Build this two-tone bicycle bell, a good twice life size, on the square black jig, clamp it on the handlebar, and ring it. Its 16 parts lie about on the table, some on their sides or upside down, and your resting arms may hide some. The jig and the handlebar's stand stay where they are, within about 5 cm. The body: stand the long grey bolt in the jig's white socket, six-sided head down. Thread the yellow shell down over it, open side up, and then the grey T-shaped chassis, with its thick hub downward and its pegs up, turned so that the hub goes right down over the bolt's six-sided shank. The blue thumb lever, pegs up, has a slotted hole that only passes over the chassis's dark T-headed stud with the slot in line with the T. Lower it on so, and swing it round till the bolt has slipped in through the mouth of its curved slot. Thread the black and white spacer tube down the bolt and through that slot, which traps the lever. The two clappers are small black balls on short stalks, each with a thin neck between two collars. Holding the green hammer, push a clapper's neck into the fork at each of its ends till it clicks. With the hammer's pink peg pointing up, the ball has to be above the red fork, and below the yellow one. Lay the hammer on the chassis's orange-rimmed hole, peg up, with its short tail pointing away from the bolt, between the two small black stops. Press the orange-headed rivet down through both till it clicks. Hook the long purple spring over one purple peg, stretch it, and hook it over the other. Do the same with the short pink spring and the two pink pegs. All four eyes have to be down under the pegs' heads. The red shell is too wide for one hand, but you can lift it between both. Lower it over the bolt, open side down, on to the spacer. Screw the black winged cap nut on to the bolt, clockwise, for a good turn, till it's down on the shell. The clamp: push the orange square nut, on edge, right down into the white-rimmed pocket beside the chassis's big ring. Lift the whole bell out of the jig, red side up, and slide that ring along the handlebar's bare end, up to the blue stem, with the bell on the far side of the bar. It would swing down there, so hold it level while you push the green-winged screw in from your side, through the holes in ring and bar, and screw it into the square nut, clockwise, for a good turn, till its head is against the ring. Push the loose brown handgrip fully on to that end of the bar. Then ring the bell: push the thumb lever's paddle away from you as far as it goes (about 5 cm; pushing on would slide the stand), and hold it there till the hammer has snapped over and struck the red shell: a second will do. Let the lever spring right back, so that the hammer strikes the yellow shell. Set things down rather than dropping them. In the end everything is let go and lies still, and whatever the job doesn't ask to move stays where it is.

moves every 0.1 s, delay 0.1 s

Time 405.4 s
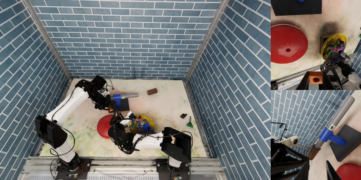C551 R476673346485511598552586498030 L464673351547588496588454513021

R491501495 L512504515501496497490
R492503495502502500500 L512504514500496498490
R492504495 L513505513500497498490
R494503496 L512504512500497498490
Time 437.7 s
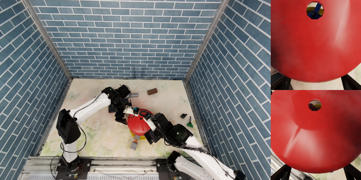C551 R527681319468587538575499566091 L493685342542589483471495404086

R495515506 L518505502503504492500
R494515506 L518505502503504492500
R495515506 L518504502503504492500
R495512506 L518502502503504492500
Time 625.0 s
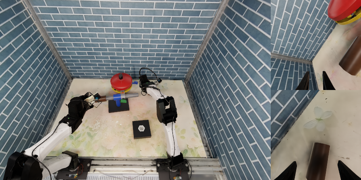C551 R544705422547568556557524422073 L423665377499527596551583477022

R502521497496503494500
R502520497496502495500
R501520497496502495500
R500521497496502495500
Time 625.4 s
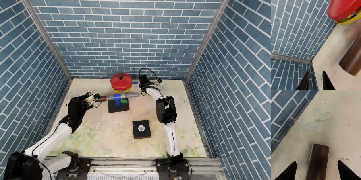C551 R545705422549567555556524421073 L423665377499527596551583477022

R500521497496502495500
R500519497496501496500
R501512497497500497500
R501502499
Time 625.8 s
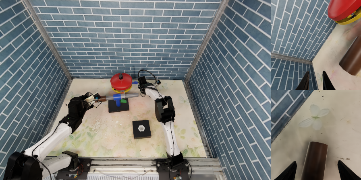C551 R544711421552568552556519419073 L423665377499527596551583477022

R501497500
R501497501
R500498500
R500498501
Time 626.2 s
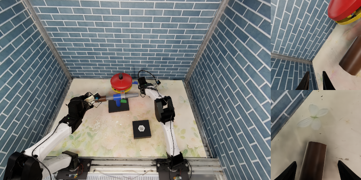C551 R545710421553567552556519419073 L423665377499527596551583477022

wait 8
R505509508501500501500
R510519515502501502500
R511522517
R511525515
R510524511
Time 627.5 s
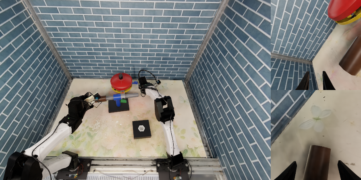C551 R547713424553566553556520419073 L423665377499527596551583477022

R506519510
R501514508
R500512506
R499511504499499502460
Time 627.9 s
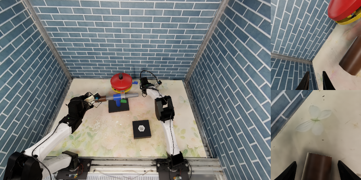C551 R548715426553566553555520419073 L423665377499527596551583477022

R499511503499499502460
R500512502499499502460
R500513500498499502460
R500512500498499502460
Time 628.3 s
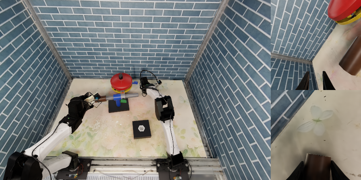C551 R548715427553566554556521420047 L423665377499527596551583477022

R500512499498499502460
R500502498
R500492497
R500483496
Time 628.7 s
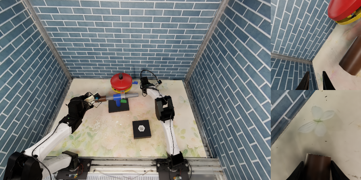C551 R548715427552566555556522420047 L423665377499527596551583477022

R499474496
R499474496
R500476498
R500480498
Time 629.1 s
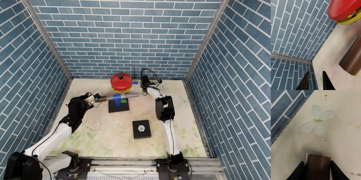C551 R548713427550569553556520420047 L423665377499527596551583477022

R500481498
R500479500503501499490
R500479500503501499490
R501479501504501499490
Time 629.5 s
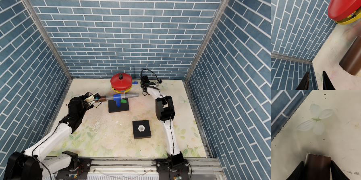C551 R548714426550570551556519420047 L423665377499527596551583477022

R501480502504501499490
R502481502504502499490
R502482501504502499490
R502484502504501499490
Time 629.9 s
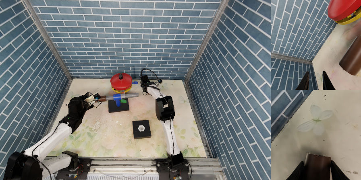C551 R548712426551569551556519420047 L423665377499527596551583477022

R502489501503501500490
R501497500
R500505500
R500508499
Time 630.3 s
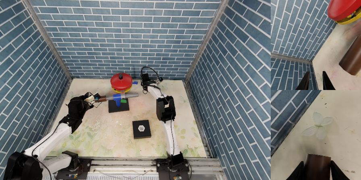C551 R549707427551567554556521420047 L423665377499527596551583477022

R500508499
R500508499
R500508499
R500507499
R500506499
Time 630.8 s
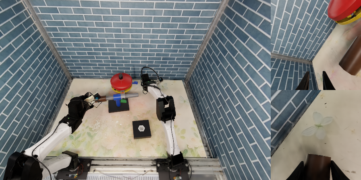C551 R549707427551567554556522420047 L423665377499527596551583477022

R499505500
R500505500
R500505500
R500505500
R499504500
R493500491495493499490 L509499495503507502500
R487495482492486499490 L517498489507514504500
R482488474489479498490 L524496484510520505508
R474471474490475500490 L529492483513524506508
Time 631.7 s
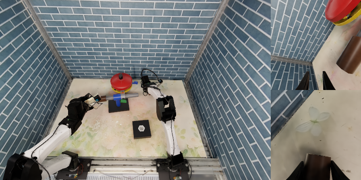C551 R549712422551570550560514421047 L425666375504525597547585476024

R468457479494472502490 L532488484515525505508
R466457480494471503490 L534487484516526505500
R468466477493470502490 L534487483516526506506
R469473475491470501490 L533486482516526506505
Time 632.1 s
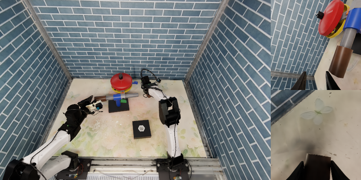C551 R543704414539575554576507435047 L433666370526516595537590475034

R469477472491470500490 L532485481516526506507
R468476471491469500490 L531486480516526505500
R469475469491469500490 L531488479516526505506
R469474468492469500490 L531489478516527506500
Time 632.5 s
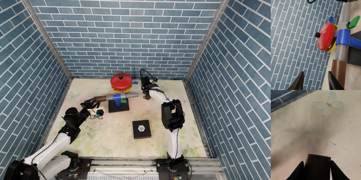C551 R537699407525580555590501456046 L442663364548505588527594480042

R470475467492469500490 L531491478516527506506
R470477466492468500490 L530493478515526506500
R471477465493468501490 L530496477514526506506
R471478464493468501490 L529496476514526506505
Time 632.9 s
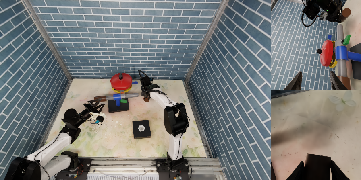C551 R530694399512584554598498481046 L451660359568497573518598488049

R471477463494468501490 L529496476514526506507
R470477464494467501490 L529496475514526506500
R470478463495467501490 L529495475514526506506
R471478462495467501490 L529492476515526506500
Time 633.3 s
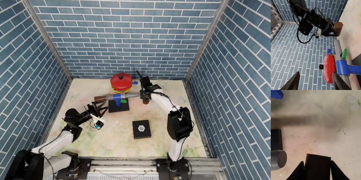C551 R524688391498586551600497509046 L459660353584494554510599496057

R471479461496467502490 L529489476516526506500
R471478460496467502490 L529490476516526506500
R472478460497467503490 L528493476515526506500
R472478460497467503490 L527495477514525506500
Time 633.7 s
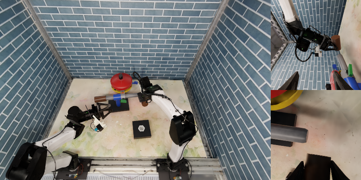C551 R516683381484588545592497538046 L469657345596493527505599510060

R472478459498467504490 L526496477513525506500
R472478458498466504490 L526496477513525506500
R471477458499466505490 L518501484508518505500
R471476458499466505490 L509506492503511504500
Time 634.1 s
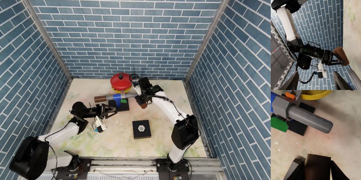C551 R510678373472589537578498562046 L477653338600495503505597525060

R471475458500467506490 L503509497499505503500
R471473458501467507490 L502508500497503502500
R471469459502467508490 L502506501497502502500
R471466459503467509490 L502505502497501502500
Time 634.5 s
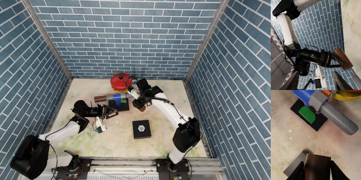C551 R505676364464589529561499579046 L477654337600496500504596526060

R471465459503467510490 L502504502497501501500
R472466459503467511490 L501502501
R472466458503467511490
R472466457504467512490
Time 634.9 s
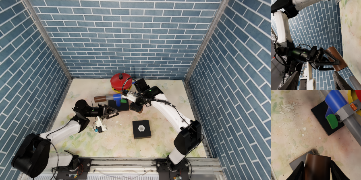C551 R498671356454586519537499593046 L478656338600497499503597524060

R473467457504468512490
R476468459504471512490
R480469464503475511490
R483471469502479511490
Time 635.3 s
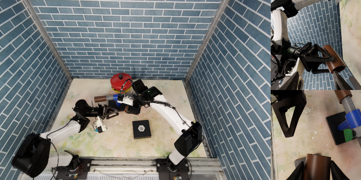C551 R491666347445583509510497599046 L478656338600497499503597523060

R486472472502482510490
R487475474501484510490
R488475475501485509490
R489475476500486509490
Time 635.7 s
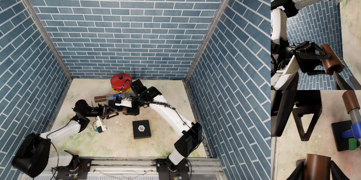C551 R489664344442581504500495600046 L478655338600497499503597523060

R489475476500487509490
R490477477500488509490
R491481479499490508490
R493482481499491508490
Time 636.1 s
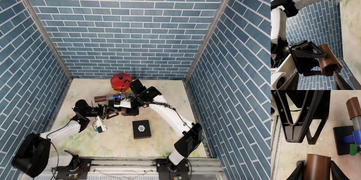C551 R487662342440580502494493600046 L478655338600497499503597523060

R494483483499493507490
R495483483499493507490
R495483484498494507490
R495483484498494507490
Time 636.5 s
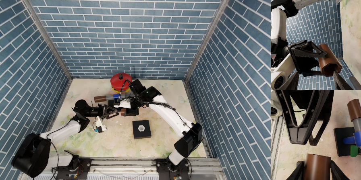C551 R486662341440580501492493599046 L478655338600497499503597523060

R495483484498494507490
R496485486499494506490
R496488489499496505490
R497493494499497503490
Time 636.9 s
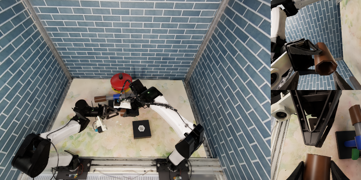C551 R486659339436577498488493599046 L478655338600497499503597523060

R498498498
hold
R500502501
R500503502
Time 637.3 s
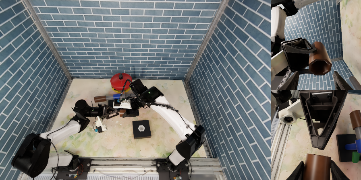C551 R485657337434575496486493599046 L478655338600497499503597523060

R500503502
R500503502
R500503502
R500503502
R500503502
R500503502
R500503502
R500503502
R500502502
R500502502
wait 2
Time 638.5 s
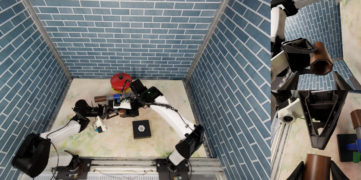C551 R485657337435576496486494599046 L478655338600497499503597523060

hold
L508504500502499499500
L514507500504498498500
L515508502504498498500
L513510506503496498500
L511508508503496498500
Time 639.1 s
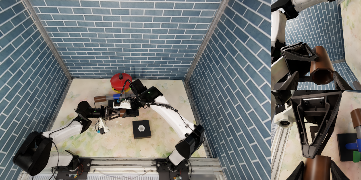C551 R486658338435576496487494599046 L482656336600496497505596526060

R498498499 L512507506503496498500
R495497498 L511506505502497499500
R493495497500498504490 L511504504502497499500
R491494497500498504490 L512503504502498499500
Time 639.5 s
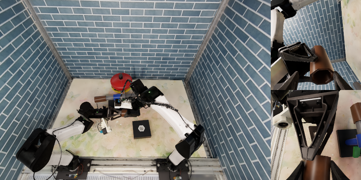C551 R488659338438579498489495599046 L484658337600495498506596527060

R490493497500497505490 L514502504502498499500
R489492497501497506490 L513501504502498499500
R487490498501497508490 L510499505502498499500
R485489498501496509490 L508498505503498499500
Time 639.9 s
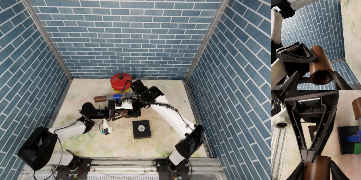C551 R489660338441581498490496599046 L486659337600495499505596526060

R484489498501496509490 L507497505503498499460
R484489498501496509490 L507497504503498499460
R483489498502496509490 L506493502505499498460
R486489497502496508490 L504498503502499499478
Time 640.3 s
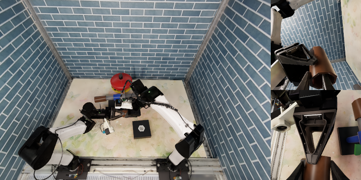C551 R488660338440580497489496599046 L487658337600494499506596529018

R489490498502497507490 L502503504498499500486
R490491499502498506490 L502505504496499501487
R490491499502498506490 L502505504495499501488
R490491499502498506490 L502505505495499501488
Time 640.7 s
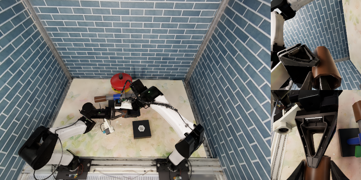C551 R488660338439579496489496599046 L487657336600492499508594533012

R490491499502498506490 L502505505495499501490
R490491499502498506490 L502506504495499501490
R490491499502498506490 L502506505495499501490
R490491499502498506490 L502506505495499501490
R490491499502498506490 L502506504495499501490
R490491499502498506490 L502506505495498501490
R490491499502498506490 L502506505495498502490
R490491499502498506490 L502506505495498502490
R490491499502498506490 L502506505495498502540
R490491499502498506490 L502506505495498502540
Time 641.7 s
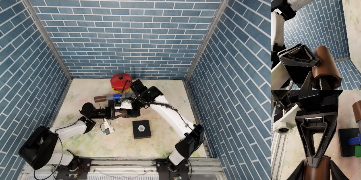C551 R487659338438578496488496599046 L487657337600493499507594533022

R493493499502498504490 L502505504495499501540
R494492498501498505490 L502511503493499503514
R493491497501498505490 L501513503492499503508
R493490496500498506490 L501515504492499504500
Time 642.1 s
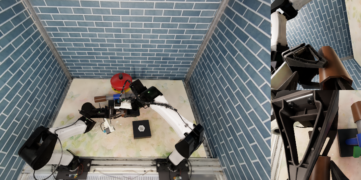C551 R487660338439579498489494599046 L487654337599490499510593536062

R493490496500498506490 L501516504492499504500
R493490496500498506490 L501516504492499504500
R493490496500498506490 L503515504491499504500
R493490496500498506490 L505515504491499504500
R493490496500498506490 L505515504492499504500
R493490496500497506490 L504515504492499504500
R492490496500497506490 L504515503492500504460
R492490496500497506490 L504515503492500504460
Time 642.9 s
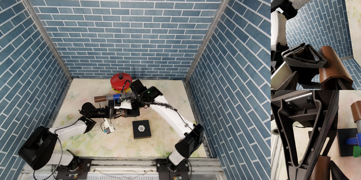C551 R487660338439579497489495599046 L488654337600491500509593535053

R495492497501498504490 L503513502494500503460
R497493498501499503490 L502506500497501501476
R497493497500499503490 L501505499498501501486
R497493497500499503490 L501506499498501501486
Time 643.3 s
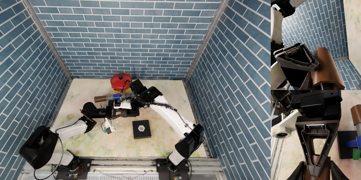C551 R486659338437578497487494599045 L488656338600492501507595530014

R497493497500499503490 L501507499498501501486
R497493497500499503490 L501507499
R497493497500499503490 L501507499
R497493497500499503490 L501507499
R497493497500499503490 L501507499
R497493497500499503490 L501507499
R497493497500499503490 L501507499
R497493497500499503490 L501507499
R497493497500499503490 L501507499
R497493497500499503490 L501507499498501502540
R497493497500499503490 L501507499498501502540
R497493497500499503490 L501507499499501501540
R495491495499498505490 L501514501496500503513
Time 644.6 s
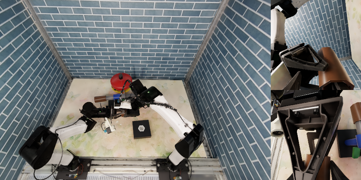C551 R487660339439579498488493599045 L489654337600490500509594533053

R494490494499498505490 L500516501495500504507
R494490493498498506490 L500518502494500504500
R494490493499498506490 L500518502494500504500
R493490493499498506490 L500518502493500504500
R494490493499498506490 L502518502494500504500
R494489493499498506490 L504517502494500504500
R493489493499498506490 L504517502494500504500
R493488493499498506490 L503517502494499504500
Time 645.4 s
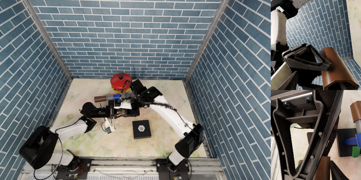C551 R487661339439579499489493599045 L489653337599490499510593535062

R493488494499498506490 L503516502494499504460
R493488494499498506490 L503516502494499504460
R494489495500498505490 L502511500497500503460
R494491496500498505490 L501503497501501500476
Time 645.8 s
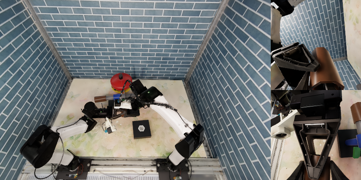C551 R487660339438579498489494599045 L489657338600493501506596529019

R494491495500498505490 L501503497501501500485
R494491495500498504490 L501504497500501501486
R494491495500498504490 L501504497500501501486
R494491496500498504490 L501504497500501501486
R494491495500498504490 L501504497
R494491495500498504490 L501504497
R494491495500498504490 L501504497
R494491496500498504490 L501504497
R494491496500498504490 L501504497
R494491495500498504490 L501504497
R494491495500498504490 L501504497
R494491495499498504490 L501504497
R494491495500498504490 L499504498500501501506
R494491495500498504490 L497503499
